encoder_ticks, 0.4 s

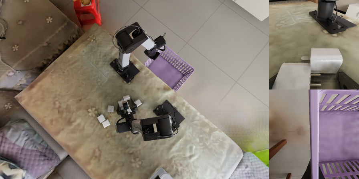R joints 169 98 34 -13 1 -18, -265 -173 -55, -20 6 -98, -10 99 8, 3. L joints -33 106 32 2 65 71, 136 -41 12, -39 -83 -40, -91 42 0, 92. Camera 128 47 987, -10 -11 -99, -74 67 0
3966,3168,2438,1895,2062,1846,3,1672,3258,2412,2067,2789,2857,92

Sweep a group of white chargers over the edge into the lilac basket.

3968,3168,2447,1893,2068,1852,0,1526,3208,2307,2252,2756,2696,92
